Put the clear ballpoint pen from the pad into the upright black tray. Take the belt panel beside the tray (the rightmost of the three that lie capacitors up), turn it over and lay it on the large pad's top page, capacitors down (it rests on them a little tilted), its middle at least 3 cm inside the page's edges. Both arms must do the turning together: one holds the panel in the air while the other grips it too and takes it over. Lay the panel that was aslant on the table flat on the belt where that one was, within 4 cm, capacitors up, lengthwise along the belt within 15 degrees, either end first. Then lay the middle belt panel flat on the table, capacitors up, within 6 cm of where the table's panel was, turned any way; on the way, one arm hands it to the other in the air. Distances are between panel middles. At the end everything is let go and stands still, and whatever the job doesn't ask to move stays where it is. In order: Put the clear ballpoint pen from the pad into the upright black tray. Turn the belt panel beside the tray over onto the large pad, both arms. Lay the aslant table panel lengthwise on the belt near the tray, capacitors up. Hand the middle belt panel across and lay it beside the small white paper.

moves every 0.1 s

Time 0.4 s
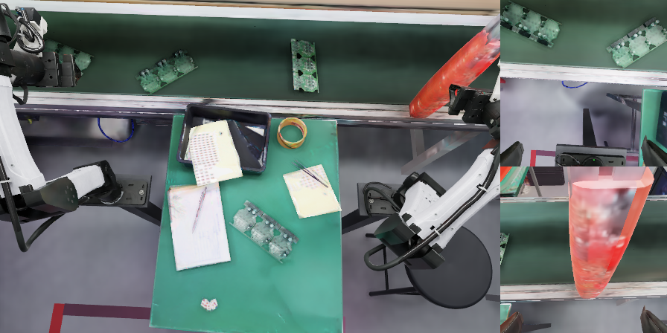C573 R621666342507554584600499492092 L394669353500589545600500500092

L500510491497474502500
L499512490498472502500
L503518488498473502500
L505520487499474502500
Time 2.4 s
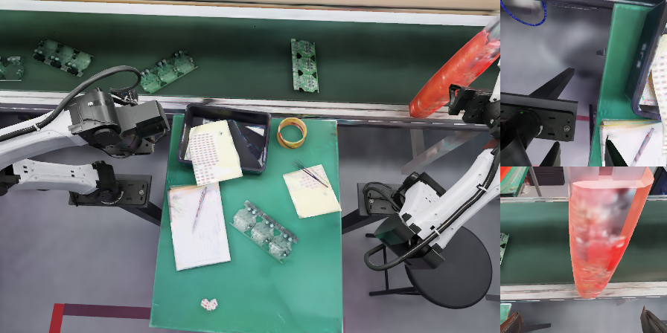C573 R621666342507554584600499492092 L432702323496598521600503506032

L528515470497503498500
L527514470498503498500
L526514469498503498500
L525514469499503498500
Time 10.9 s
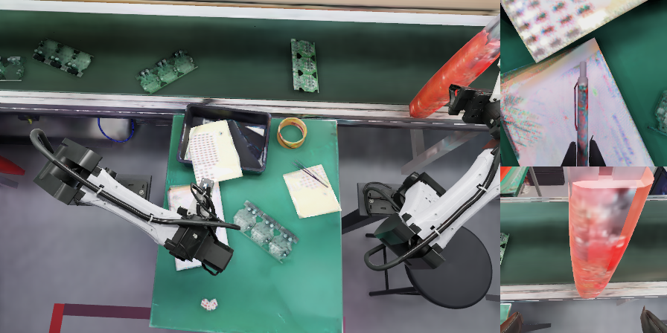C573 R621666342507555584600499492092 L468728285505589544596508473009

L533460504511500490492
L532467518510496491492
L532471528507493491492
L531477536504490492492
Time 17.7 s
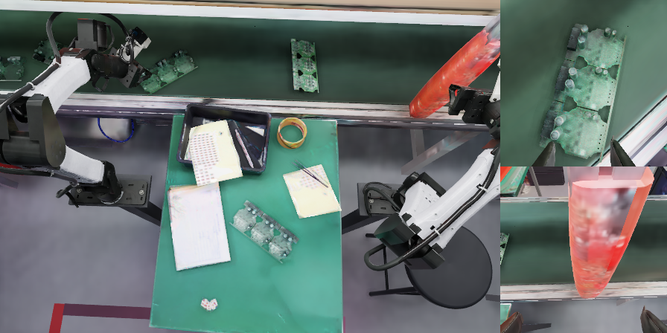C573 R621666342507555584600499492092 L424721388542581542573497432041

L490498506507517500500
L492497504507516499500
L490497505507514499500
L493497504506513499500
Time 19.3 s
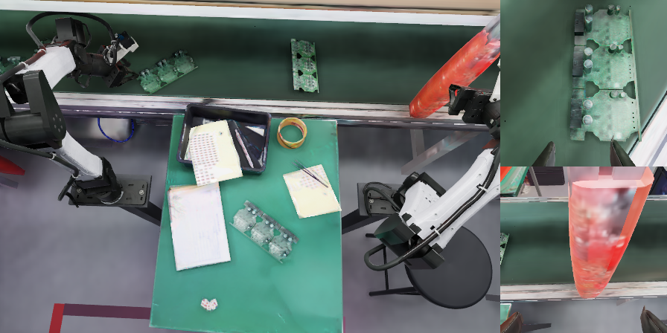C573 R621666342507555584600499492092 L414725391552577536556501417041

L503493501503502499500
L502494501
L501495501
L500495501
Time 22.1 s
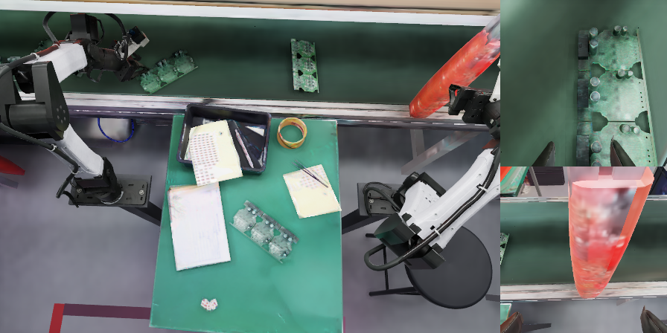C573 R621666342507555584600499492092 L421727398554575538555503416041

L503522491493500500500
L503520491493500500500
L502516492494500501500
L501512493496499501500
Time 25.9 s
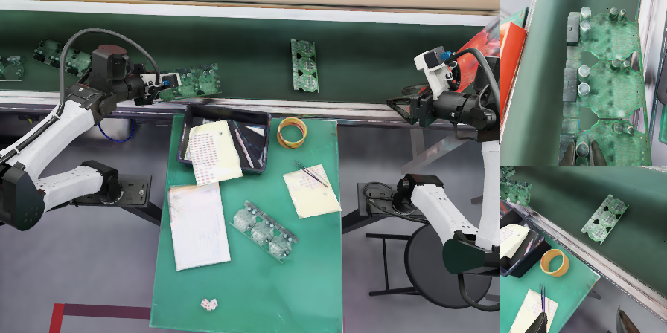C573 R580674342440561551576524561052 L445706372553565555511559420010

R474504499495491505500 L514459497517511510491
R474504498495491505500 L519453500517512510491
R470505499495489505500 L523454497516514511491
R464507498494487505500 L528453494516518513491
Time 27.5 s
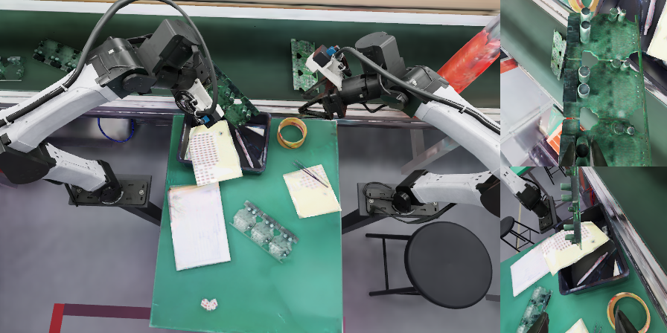C573 R529682341416555503529540587050 L481674352549579537424559475010

R476494498501497502500 L512477498511510506491
R478492499502498503500 L509479497509508506491
R478493498501498502500 L510479497508508505491
R481493499501499502500 L509481498508507504491
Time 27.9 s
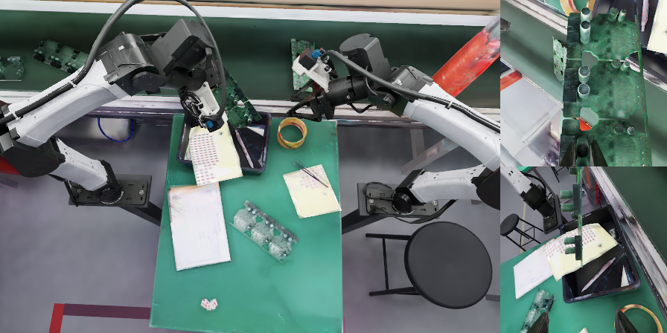C573 R523683340416554499526541588050 L485672350546581537417554486010

R485492501 L506483499507505502491
R488492501502499502500 L504484500506504502491
R488492500 L504484500506504501491
R487492499 L505484499506504501491
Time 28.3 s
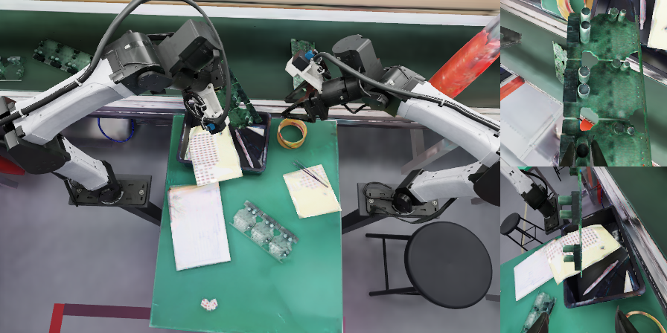C573 R520684339416554498524541588050 L487671349544582537414550491010

R487492499501499502500 L504485498505504502491
R488493500 L504485498505503502491
R490492501 L503485500505502500491
R492491500 L502486502504502499491
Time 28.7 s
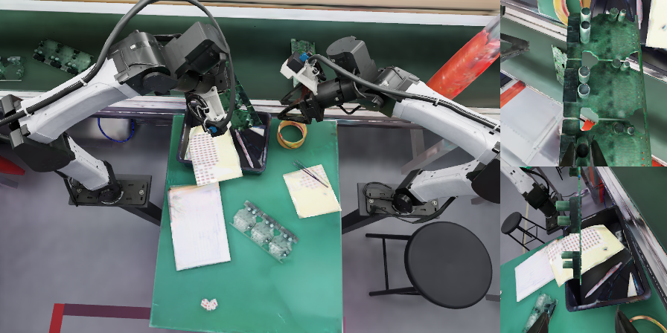C573 R518685338416554497524542588050 L488671347542583537412547495010

R494490501 L500486503504501498491
R494490502502500502500 L500486502504501498491
R494490502502500502500 L499487502503500498491
R494490502502500502500 L499487502503500498491
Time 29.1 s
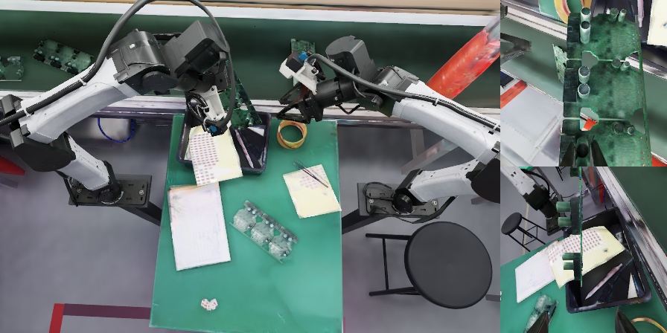C573 R517684339416554497523541588050 L488669348543582538412547496010

R496492501 L499489502503500498491
R498496501 L499493501
R499498501 L499496500
L499496500
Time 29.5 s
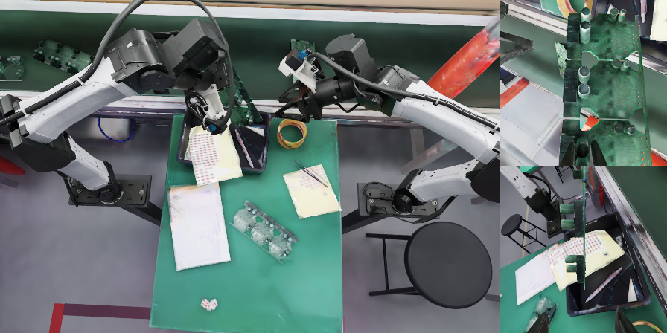C573 R516682339415553498523541588050 L488668348543582539412548497010

L499496499
L500496499
L500496499
L499497499
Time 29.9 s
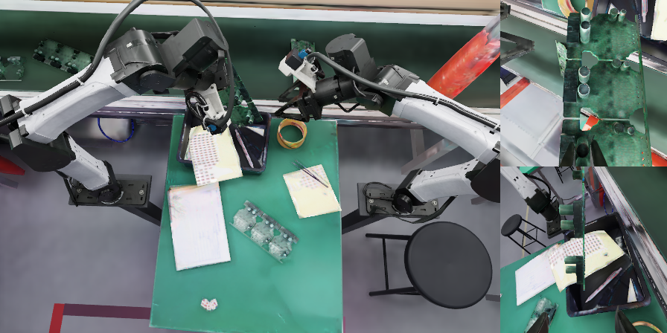C573 R516682339415553498523541588050 L489668348543581539412548497010

L499498500
L499498500
L499498499
L499498499
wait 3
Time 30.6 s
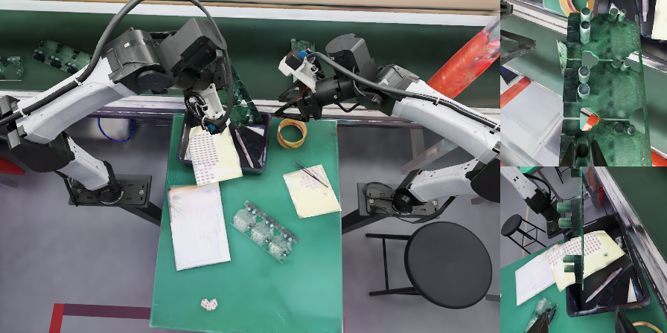C573 R516682339415553498523541588050 L488667348544581539413549497010

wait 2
R491505498
R482509497501501501500
R486509498
R489513499499502498500
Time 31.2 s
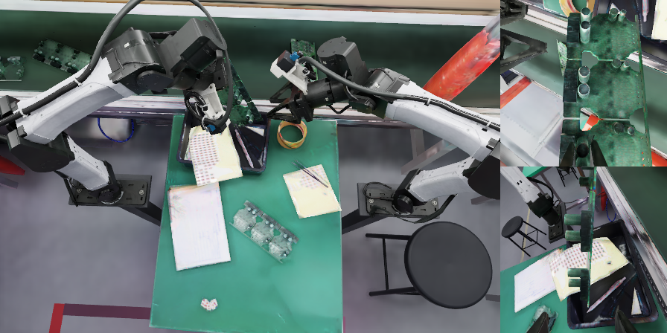C573 R511682338414551498521539589050 L488667348544581539413549497010

R490515500499503498500
R487516499499502498500
R490515499498502498500
R492514500498502498500
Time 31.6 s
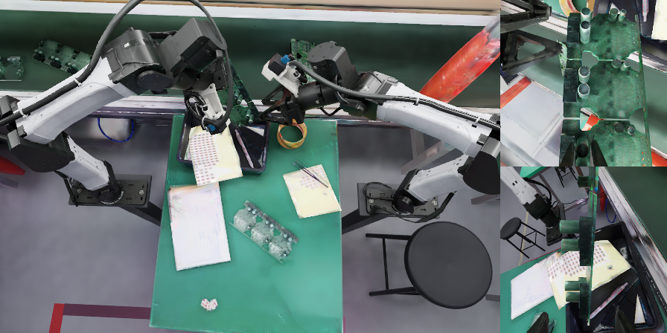C573 R507684338414551499522539589050 L488667348544581539413549497010

R493511501
R494510501
R495508501
R495505501
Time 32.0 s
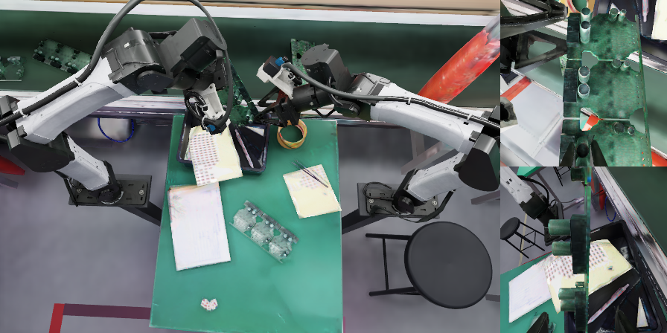C573 R504687338414552499523540589050 L488667348544581539413549497010

R494503500501501500500
R495502501
R497501501
R499501502
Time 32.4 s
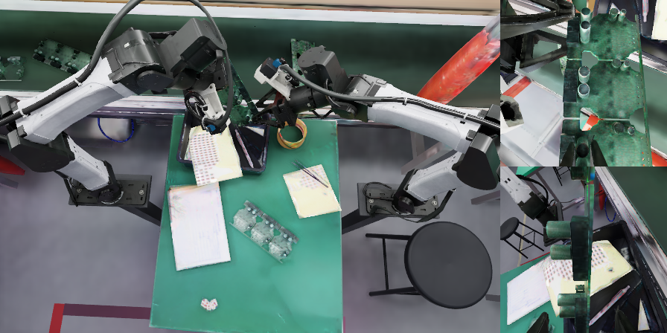C573 R503688338415552499523540589050 L488667348544581539413549497010

hold
hold
hold
hold
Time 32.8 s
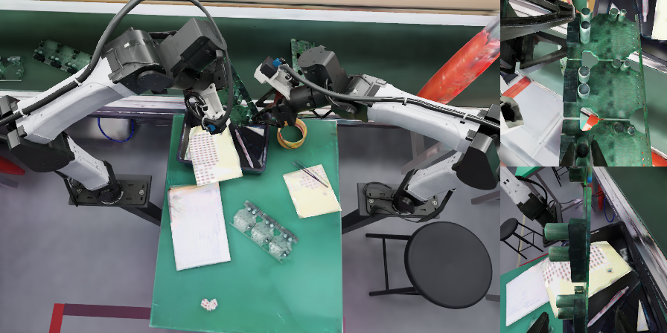C573 R503688339414552500524539589050 L488667348544581539413549497010

hold
R500500500500500500492
R500500500500500500492
R500500500500500500485
R500500500500500500485
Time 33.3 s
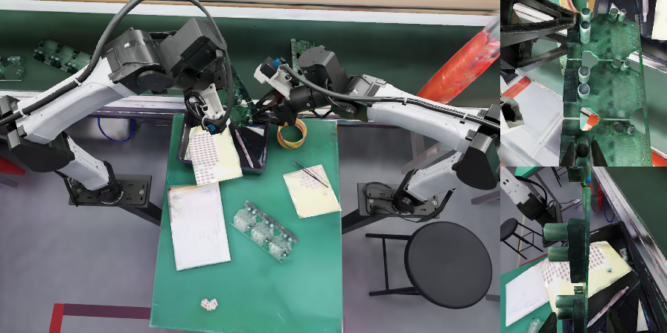C573 R503688339414552500524539589034 L488667348544581539413549497010

R500500500500500500485
R500500500500500500485
R500500500500500500485
R500500500500500500488
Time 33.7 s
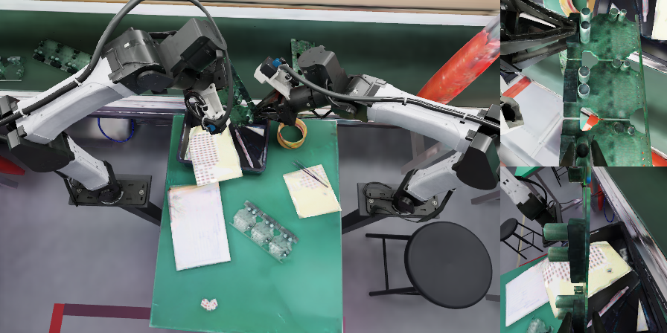C573 R503688339414552500524539589014 L488667348544581539413549497010

R500500500500500500491
R500500500500500500492
R500500500500500500495
R500500500500500500495
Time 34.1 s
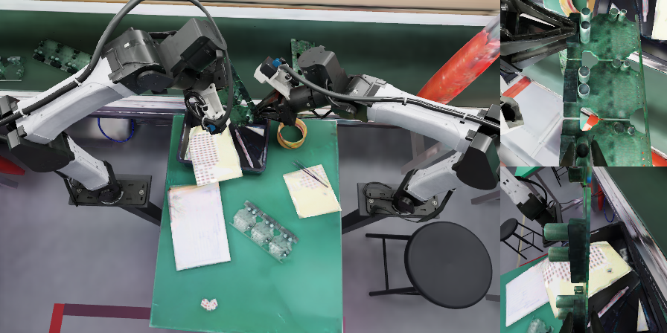C573 R503688339414552500524539589012 L488667348544581539413549497010

hold
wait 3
L500501500499500500535
L500501500499500500535
L500501501500500500522
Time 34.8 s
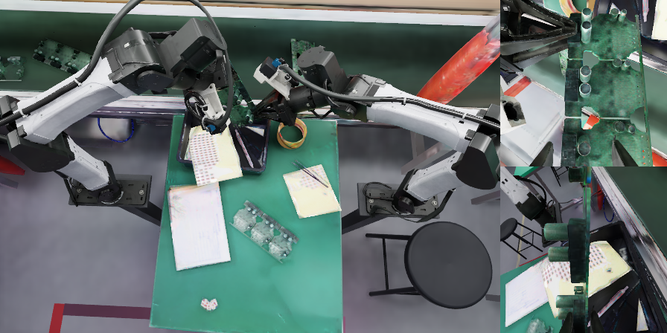C573 R503688339415552500524539589012 L488667348544581539413549497044

hold
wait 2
L495493497
L491485494
L486474488
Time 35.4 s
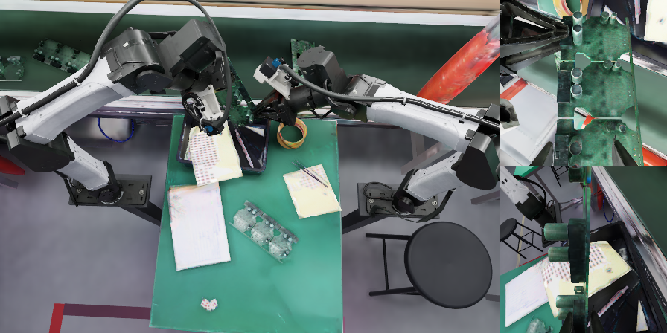C573 R503688339415552500524539589012 L487668347542582538411546496044

L485461485502500497500
R502503495502498501490 L482459484501498494500
R505506492504496502490 L479460485500496492500
R507510487507493503490 L478467488498494490500
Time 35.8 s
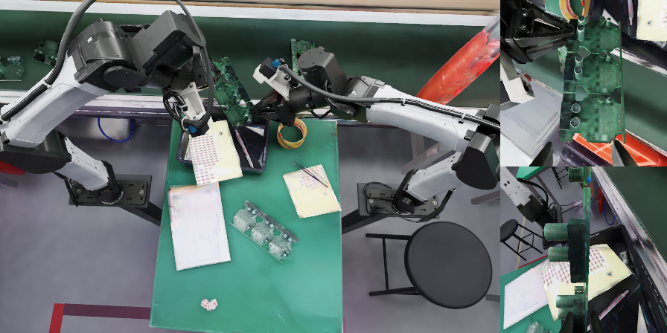C573 R502689338414550501523538590012 L480656342544581538413550495044

R509512483510491503490 L479472489497492490500
R507512479513488503490 L481485491494490492500
R506513477514487503490 L484494493492489493500
R504517476516486502490 L489501495491488492500
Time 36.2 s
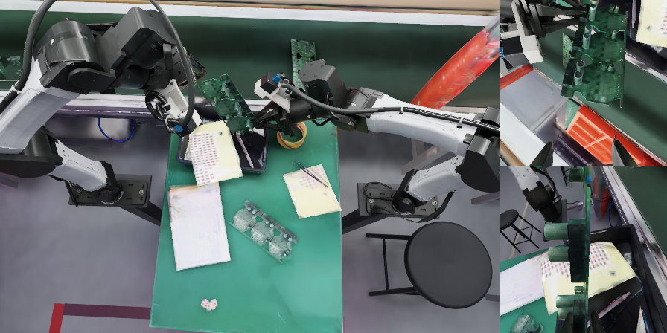C573 R502693333412548498513527595012 L473651339547579540419556485044

R502519476517486501490 L492507496490488493500
R499521477518486500490 L496510497489487492500
R496523479518487499490 L499511498488486491500
R494523481519487499490 L501514499487486491500
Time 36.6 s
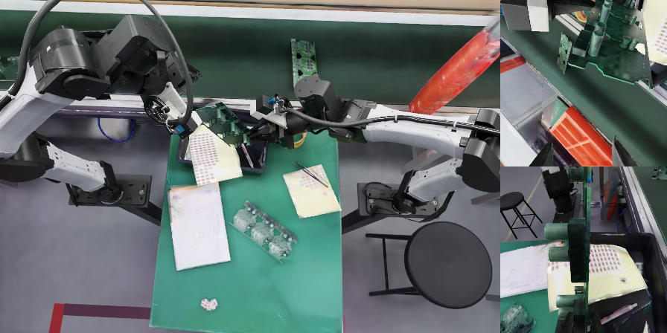C573 R500696326412546493498510599012 L472654338548579538426560470044

R493525482519488499490 L501514499487486491500
R492522483519488500490 L502515499487486492500
R492519483520488500490 L503516499486485492500
R490515483520488501490 L503516499486485491500
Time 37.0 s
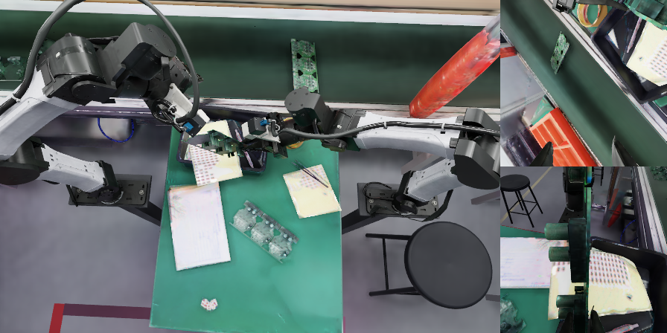C573 R495698319412546490484492598012 L473659338549579536436561453044

R487511484521488503490 L503517499486485491500
R486509484521488504490 L503516499486485491500
R486508484521489504490 L503516499486485491500
R486506484521489504490 L504517499486485491500
